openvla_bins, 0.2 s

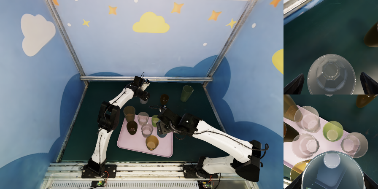R 137 184 742, -16 19 97, 94 -25 21, 82. L 18 -3 1009, 39 13 91, 76 51 -40, 97. Camera 879, 2 -64 -77

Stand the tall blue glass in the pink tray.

127 134 137 128 127 128 181 128 131 132 128 128 128 255
